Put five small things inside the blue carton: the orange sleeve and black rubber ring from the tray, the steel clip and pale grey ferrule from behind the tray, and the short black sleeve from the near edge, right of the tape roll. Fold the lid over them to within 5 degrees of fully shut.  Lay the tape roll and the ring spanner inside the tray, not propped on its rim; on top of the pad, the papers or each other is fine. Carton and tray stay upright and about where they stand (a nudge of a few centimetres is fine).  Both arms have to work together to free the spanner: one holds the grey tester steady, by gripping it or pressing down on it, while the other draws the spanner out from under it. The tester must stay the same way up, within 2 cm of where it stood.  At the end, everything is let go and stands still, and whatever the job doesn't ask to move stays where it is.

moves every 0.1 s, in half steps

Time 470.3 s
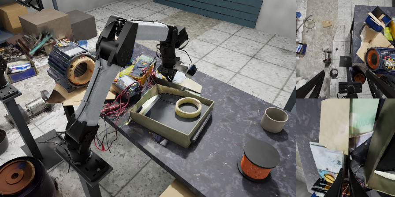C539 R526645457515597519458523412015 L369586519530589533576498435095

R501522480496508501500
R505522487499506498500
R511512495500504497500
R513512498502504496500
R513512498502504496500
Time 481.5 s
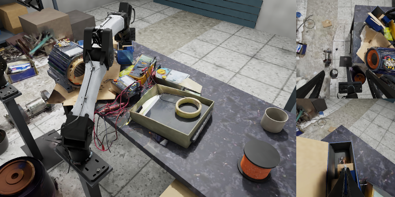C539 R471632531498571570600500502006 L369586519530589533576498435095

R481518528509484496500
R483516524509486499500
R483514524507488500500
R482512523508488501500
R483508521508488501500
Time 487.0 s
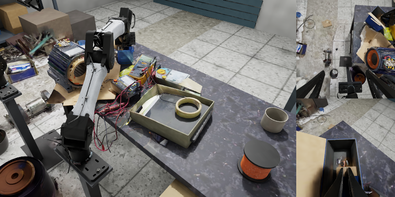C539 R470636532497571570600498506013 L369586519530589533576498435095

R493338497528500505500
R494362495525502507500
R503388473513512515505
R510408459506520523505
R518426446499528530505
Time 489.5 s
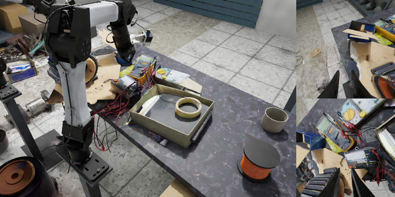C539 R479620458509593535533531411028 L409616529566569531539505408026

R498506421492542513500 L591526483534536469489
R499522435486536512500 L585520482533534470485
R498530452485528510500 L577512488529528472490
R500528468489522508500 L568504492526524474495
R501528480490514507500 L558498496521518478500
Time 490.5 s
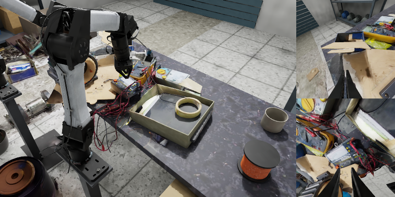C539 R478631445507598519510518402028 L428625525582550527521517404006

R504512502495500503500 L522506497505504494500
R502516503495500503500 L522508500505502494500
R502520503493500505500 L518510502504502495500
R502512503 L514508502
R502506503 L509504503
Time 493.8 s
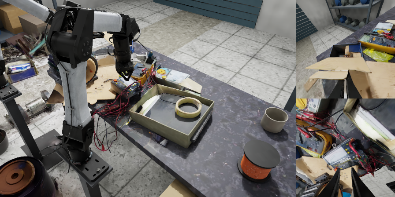C539 R479633445505599515509515402028 L447621524585547524517519403006

L557470509494498516500
L558482506492496520500
L559500505492496520500
L559510505490496521500
L558522506490496521500
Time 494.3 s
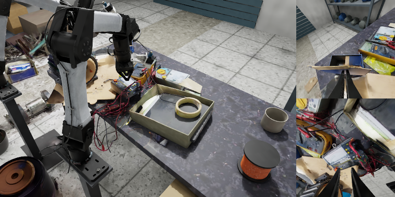C539 R479633445505599515509515402028 L462617525582553523516519403006

L558528506492496523500
L552538505491496526500
L547544504491498528500
L531550503491498528500
L519552503491498528500
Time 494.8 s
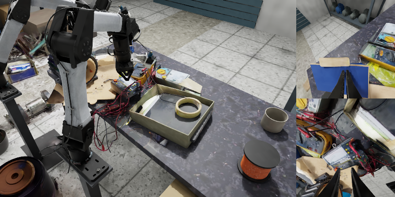C539 R479633445505599515509515402028 L474624527575563521514516402006

L503542500492498523500
L500536500493498522500
L496532498494498519500
L500522500496498515500
L498524497496500512500
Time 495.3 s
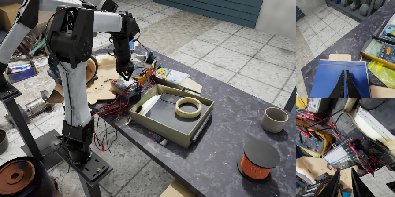C539 R479633445505599515509515402028 L476630527568570520513515402006

L496522498498500511500
L497520500499500508500
L498514501499500506500
L500512500499500506500
L500512500499500506500
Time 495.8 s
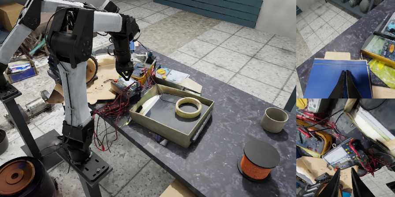C539 R479633445505599515509515402028 L476635527566573519513514402006

L500514500499500506500
L500508500
L497508500
L497508500
L497506500
L497506500
L497506500
L496506498
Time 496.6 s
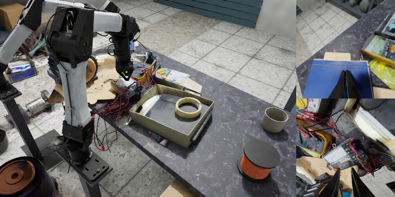C539 R479633445505599515509515402028 L476635527566573519513514402006

L496506498
L496506498
L496508498
L496506498
L496506498
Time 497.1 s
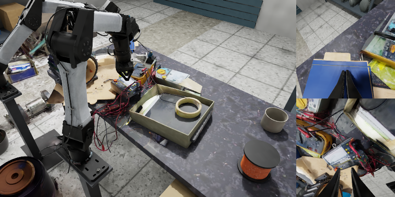C539 R479633446505599515509515402028 L476635527566573519513514402006

L496506498
L496506498
L496506498
L496506498
L496506498
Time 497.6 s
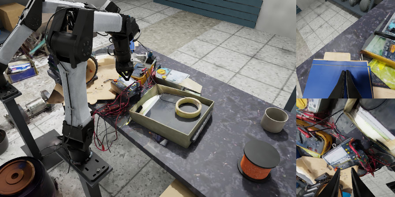C539 R479633446505599515509515402028 L476635527565573519513514402006

L496506498
L497506500
L497506500
L497506500
L497506500
L497506500
L497506500
L497506500
R499514498496500501500 L499484498502500499500
R499526498491500501500 L499460498504500495500
R499538496488500504500 L496438481499506496505
R499542496486500505500 L495418465498512497505
R501532494490500502500 L491424438491518504505
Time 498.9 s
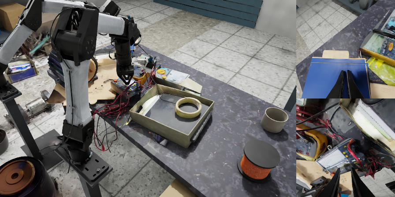C539 R478639445503600509509509401028 L475634525562576516511512401010

R499524496492500503500 L494430419486526505500
R500516497 L489442408481530508500
R500514497496500501500 L482460405476530512500
R499516498 L476474407474528516500
R499518496494500502500 L472488407472528519500
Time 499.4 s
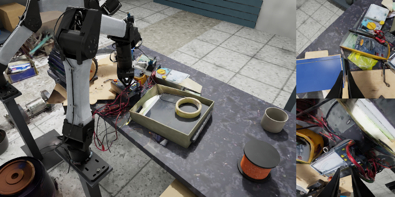C539 R478642445501600506509506401028 L473628509557582498496501400012

R499516496 L466500406470528521506
R499518496494500502500 L460504404469528522506
R498522494492500503500 L459500402470526521506
R497526492491500501500 L465494405470524516500
R497530492491500501500 L475496405474520511500
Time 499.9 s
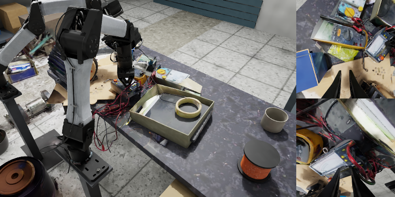C539 R478643445501600505509504400028 L467630493541588477483482403020

R498534490490500502500 L482504405475518510500
R498534490490500502500 L493518410479514505500
R498534490491500501500 L499522415483512500500
R498534490492500503500 L504508443489506495500
R498534490492500503500 L516484457496502483500
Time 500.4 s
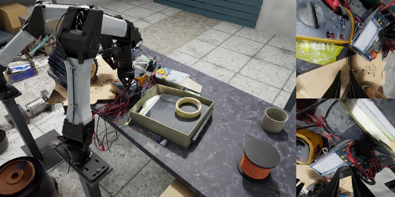C539 R478643445501600504509504400028 L462643476527589464478470407020

R498534490492500503500 L529464468499500474500
R496534491492500503500 L526466467499498474500
R496534491492500503500 L530456479499498474500
R496534491492500503500 L530454479499498474500
R496534491492500503500 L526452482499498474500
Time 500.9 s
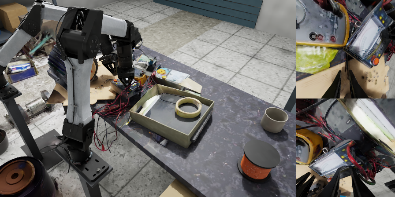C539 R478643445501600504509504400028 L463648472529589464477470407020

R496534491492500503500 L519454482498498477500
R496534491492500503500 L522452482498498477500
R496534491492500503500 L523448484498500477500
R496534491492500503500 L522446490500500478500
R496534491492500503500 L519446489498500480500
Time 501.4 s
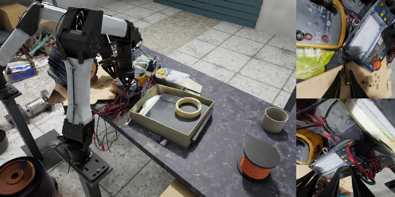C539 R478643445501600504509504400028 L463651469531588464477471407020

R496534491492500503500 L518448487498498480500
R496534491492500503500 L514450485499498481500
R496534491492500503500 L515446487499500481500
R496534491492500503500 L519442492499500481500
R496534491492500503500 L520438498499498481500
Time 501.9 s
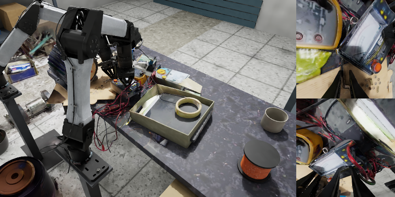C539 R478643445501600504509504400028 L463652467532588464476471407020

R498534490492500503500 L517440500499498481500
R496534491492500503500 L517440500499498481500
R496534491492500503500 L516440499499500481500
R496534491492500503500 L516440499499500481500
R496534491492500503500 L514440500500500483500
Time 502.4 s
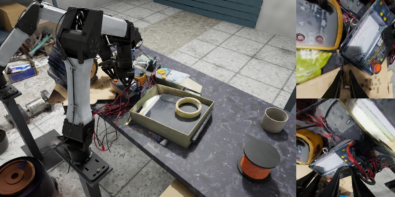C539 R478643445501600504509504400028 L463652467532588464477471407020

R496534491492500503500 L514440500499500484500
R496534491492500503500 L513440498499500484500
R496534491492500503500 L513440498499500484500
R498534490491500501500 L513440498499500484500
R496534491492500503500 L513440498499500484500
R496534491492500503500 L513440498499498484500
R498534490492500503500 L513446498499500484500
R496534491492500503500 L510460498498500487500
R496534491492500503500 L506482498497500492500
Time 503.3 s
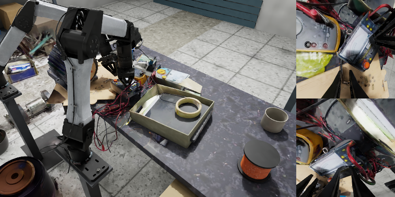C539 R478643445501600504509504400028 L465645467537586465475473407020

R496534491492500503500 L502494499
R496534491492500503500 L502492499
R496534491492500503500 L503492498
R496534491492500503500 L504490499
R496534491492500503500 L504490499
R496534491492500503500 L504490499
R496534491492500503500 L504490499
R496534491492500503500 L504490499
R496534491492500503500 L506498501498498497500
R496534491492500503500 L505502504
R496534491492500503500 L503508505498498501500
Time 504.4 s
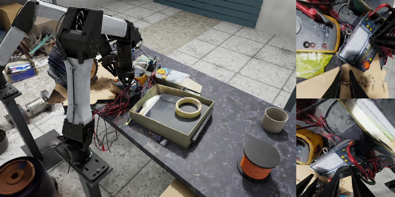C539 R478643445501600504509504400028 L465646467538585464475472407020

R496534491492500503500 L502514506
R496534491492500503500 L502520506
R496534491492500503500 L501524504498498504500
R498534490492500503500 L502526506
R498534490492500503500 L501526504
R496534491492500503500 L502526506
R496534491492500503500 L501526504
R496534491492500503500 L501526504
R496534491492500503500 L501526504
R496534491491500501500 L501526504
R496534491492500503500 L501526504
R498534490492500503500 L501524504
R498534490491500501500 L501520504
R496534491492500503500 L500512503
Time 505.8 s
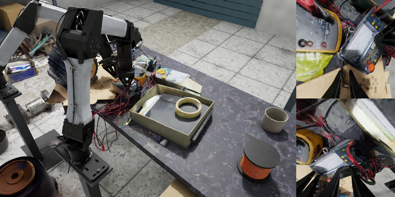C539 R478643445501600504509504400028 L465649468536586464476471407020

R496534491492500503500 L501502502
R498534490492500503500
R496534491492500503500 L498506501498500501500
R496534491492500503500 L498512501500500503500
R496534491492500503500 L498516501
R496534491492500503500 L498518501499500506500
R496534491492500503500 L498518501
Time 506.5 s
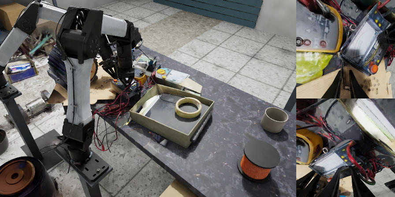C539 R478643445501600504509504400028 L465651467535586463476470407020

R496534491492500503500 L498516501
R498534490492500503500 L498510501
R496534491492500503500 L498506501500500503500
R496534491492500503500 L498510501
R496534491492500503500 L496514501
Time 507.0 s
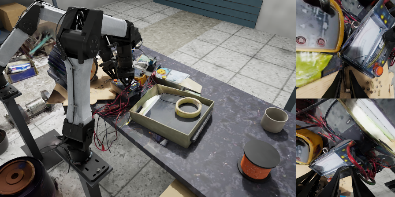C539 R478643445501600504509504400028 L464652467534586463477470408020

R496534491492500503500 L496514501
R496534491492500503500 L496518501499500506500
R498534490492500503500 L494522502499500506500
R496534491492500503500 L493524500497500507500
R496534491492500503500 L500500500500500500500
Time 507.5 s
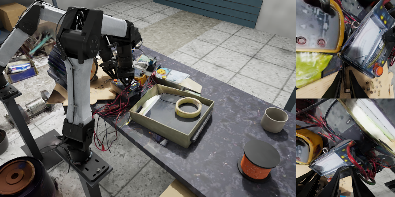C539 R478643445501600504509504400028 L465652467535586462477469408020

R496534491492500503500
R496534491492500503500
R496534491492500503500
R496534491492500503500 L500502500500500500480
R498534490492500503500 L500502500500500500480
R496534491492500503500 L500502500500500500492
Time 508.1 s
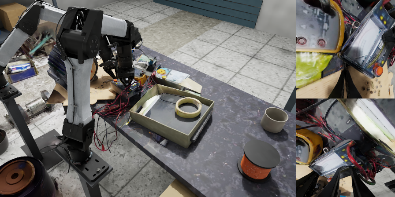C539 R478643445501600504509504400028 L465652467535586462477469408006

R496534491492500503500 L500502500500500500494
R496534491492500503500 L500502500500500500494
R496534491492500503500 L500502500500500500494
R496534491492500503500
R498534490492500503500
R496534491492500503500
R496534491492500503500
R496534491492500503500
R496534491492500503500
R496534491492500503500
R496534491492500503500
R498534490492500503500 L497502507501506504494
R496534491492500503500 L496500515503512508494
R496534491492500503500 L494500523502518510494
R496534491492500503500 L486500529505522514494
R496534491492500503500 L473500528504522517494
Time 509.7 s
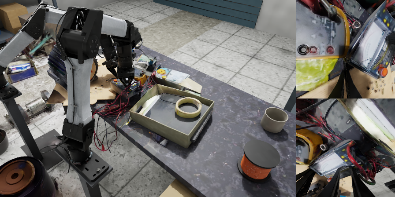C539 R478643445501600504509504400028 L467652471532586461471470409006

R496534491492500503500 L463500524504520517494
R498534490492500503500 L456500521503516518494
R496534491492500503500 L453502523504512517494
R496534491491500501500 L452502526504510517494
R498534490491500501500 L449500528504508517494
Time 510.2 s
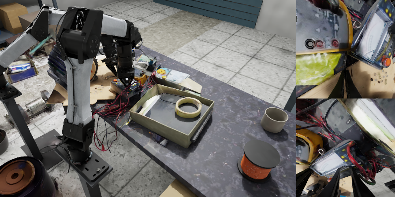C539 R478643445501600504509504400028 L465652475526587459465470412006

R498534490492500503500 L453500530504508517494
R498534490492500503500 L456498528504508517494
R498534490492500503500 L460498530508510514495
R498534490491500501500 L463498531508512511495
R496534491491500501500 L460498537510512510495
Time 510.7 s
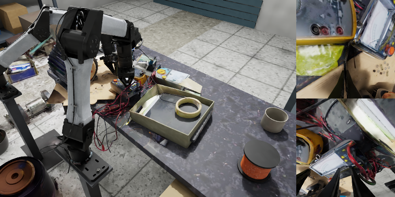C539 R478643445501600504509504400028 L461652479522589460461470413006

R498534490492500503500 L461498542510512510495
R498534490491500501500 L462498544511512509495
R498534490492500503500 L466498543509514506495
R498534490492500503500 L466496543509514503495
R496534488491500501500 L463496545509514503495
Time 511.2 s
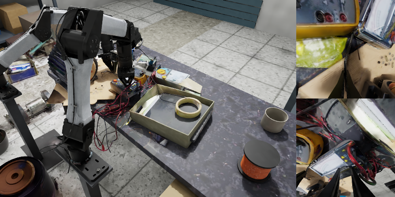C539 R478643445501600504509504400028 L458652484520590461454473415006

R496534488491500501500 L464494540508508504495
R496534488491500501500 L465492537506506505495
R498534487491500501500 L465490534505506504495
R496534488492500503500 L466488531505506504495
R495534486492500503500 L467486530505506504495
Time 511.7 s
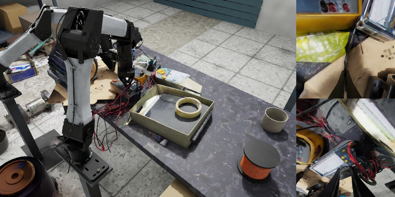C539 R479643445501600504509504400028 L457653487520589459450474417006

R495534486492500503500 L466484531505506504495
R494534487492500503500 L466484531505506504495
R494534487491500504500 L466482528506506505495
R495534486491500504500 L469484519506504505495
R495534486491500504500 L474482508506504505495
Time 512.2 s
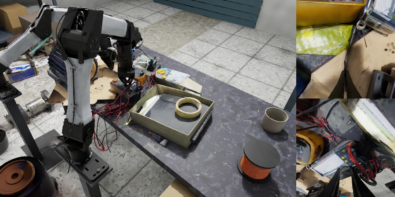C539 R479643445501600504509504400028 L455653492521589460449475418006

R494534487491500504500 L476482504506504505495
R494534487491500504500 L479482505506504505495
R494534487491500504500 L479482505505504507495
R494534487491500504500 L479482505505502507495
R495534486491500504500 L479482505505502507495
R495534486491500504500 L479482505505502507495
R494534487492500503500 L479482505505502507495
R494534487491500504500 L479482505505502507495
R494534487491500504500 L479482505505502507495
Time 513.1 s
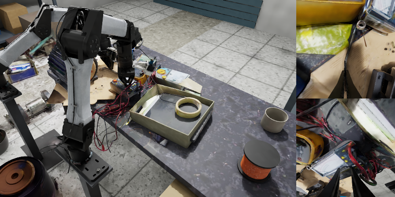C539 R479643445501600504509504400028 L454653492520589460448475418006

R495534486491500504500 L481482504505502507495
R494534487491500504500 L485482503
R494534487491500504500 L492484503
R494534487491500504500 L497484502
R494534487491500504500 L500484503
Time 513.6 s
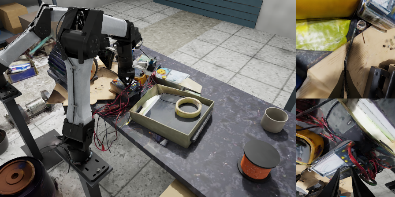C539 R479643445501600504509504400028 L452652492517590460448474419006

R495534486492500503500 L500484503
R494534487491500504500 L500484503
R494534487491500504500 L501484502
R495534486491500504500 L501484502
R494534487491500504500 L501484502
R494534487491500504500 L501484502
R495534486491500504500 L501484502
R494534487491500504500 L501484502
R494534487492500503500 L503486500
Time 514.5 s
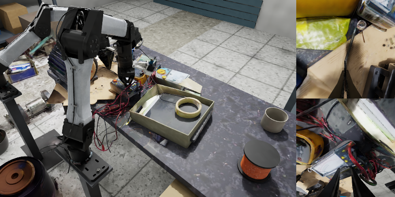C539 R479643445501600504509504400028 L451652492516590461449474418006

R494534487491500504500 L504486502
R495534486491500504500 L504488502
R495534486491500504500 L504488502
R496510491500500500500 L504488502
R497484495508500497500 L504488502
R498456497515500494506 L504488502
R500426500525500490506 L504488502
R501414502526500489500 L506488501
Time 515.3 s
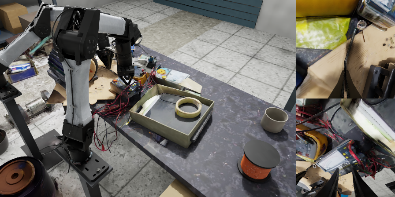C539 R479637446504599511509511401033 L451652492516591461448474418006

R507400495531500488500 L505464504503500491495
R515398487531498485500 L509442506505500487495
R528412478525494487506 L510414508507500478495
R539426468520492486506 L510394508506500474495
R535452470512490489500 L511402505504502475495
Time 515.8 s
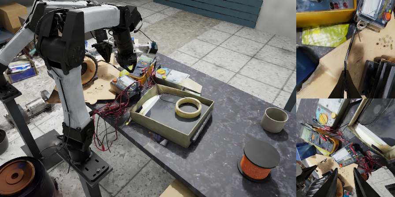C539 R485621444512595528511526404039 L451641494522592466447482417006

R536468468506488491500 L511404502506500474495
R539474465503486491500 L512410496504500475495
R538476466501486492500 L513420494504498478495
R546474461501484492500 L533422484503490476495
R551472457500482490500 L552428476503480476495
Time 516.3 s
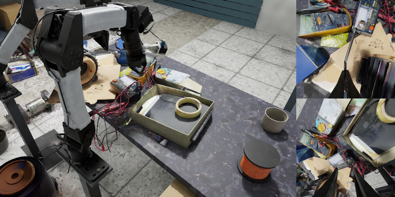C539 R494619437514595527517524405039 L451626495532590472448492415006

R559468449501480487506 L577450463500470478495
R560466446502478486506 L594464454497466478495
R555466442502476486505 L604476447492464479495
R552464442501474484500 L608482452491460477495
R549464441500474486500 L608490456488458476495
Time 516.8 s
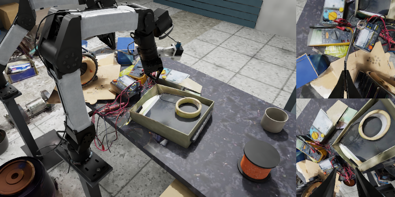C539 R508616425518595525526520405045 L463621486542588479464495407006

R546464441500474486500 L607502454485458479495
R544466437500474486505 L608510449482458481495
R539466434499474484505 L609514446479460480495
R535466432499474484505 L607512440478460479495
R534464433499474484500 L603508438477462477495
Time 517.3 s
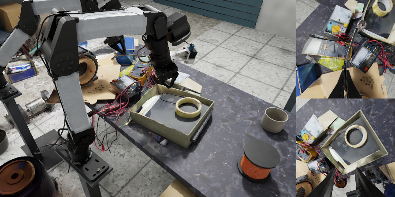C539 R519614410521595523536514408051 L476623476551585484485490402006

R531464432499474484500 L602500436476462476495
R530466431499474484500 L602496434474462474495
R524466430499474484500 L598494431473464472495
R521464429497474482500 L593494428472464473495
R517464430497472482506 L591492424469466473495
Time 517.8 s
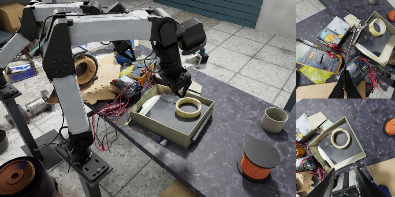C539 R526611393525595521545508411053 L487623462560579486504479402006

R514464429496472483506 L590492423468466471495
R510466434496474483505 L586490421465466471495
R506468442496476483500 L584488417463468472495
R499472460498478487500 L580486415462470470495
R496472473499482488500 L579486413461470471495
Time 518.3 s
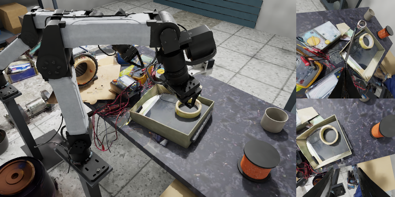C539 R529609379528594518554501416059 L497623447569571485519462409006

R494474492503486491500 L572484411459472473495
R494476502504490492500 L569482410458472471495
R493478507507492493500 L562482408456472472495
R494478509507494493500 L560478407453474472495
R496480508507496493500 L559488406453476474495
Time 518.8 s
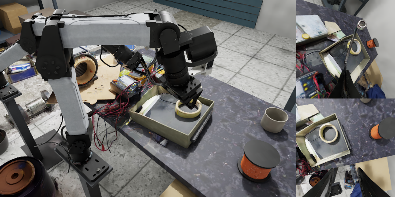C539 R529608378528594519558499418059 L503621431577562483529443423006

R496480508505498494500 L556496405453476474495
R496480508505498494500 L550512414456478479495
R496480508505498494500 L543526421460480481495
R496480508505498494500 L538542439468484486495
R496480508505498494500 L535554456475488488495
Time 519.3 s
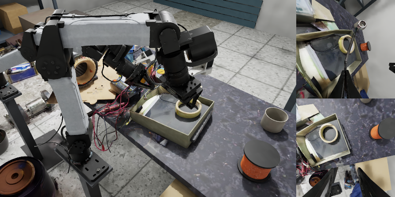C539 R529608378528594519558499419059 L507627417581556481535429439006

R496480508505498494500 L529566472484492494495
R496482508505498494500 L525572480489496498495
R496482508505498494500 L523564484491498497495
R496484508505498494500 L521548485494498495495
R496486508505500494500 L520528483494500492495
